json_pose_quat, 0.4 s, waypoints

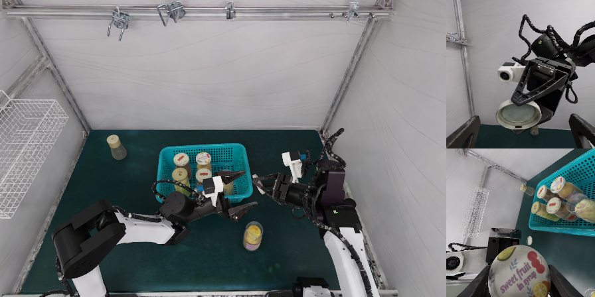R 248 -164 303, 46 84 -27, 25 -42 -88, 58. L 232 -124 309, 20 -91 37, -97 -25 -9, 92. Camera -127 -50 895, 65 -2 -76, -1 -100 1
{"right": {"position": [0.248, -0.164, 0.303], "rotation": [0.540, -0.796, 0.029, -0.272], "gripper": 0.058}, "left": {"position": [0.232, -0.124, 0.309], "rotation": [0.488, 0.418, -0.372, 0.669], "gripper": 0.092}}

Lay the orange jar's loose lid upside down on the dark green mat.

{"right": {"position": [0.245, -0.159, 0.323], "rotation": [0.574, -0.773, 0.051, -0.266], "gripper": 0.038}, "left": {"position": [0.244, -0.145, 0.311], "rotation": [0.484, 0.435, -0.362, 0.667]}}
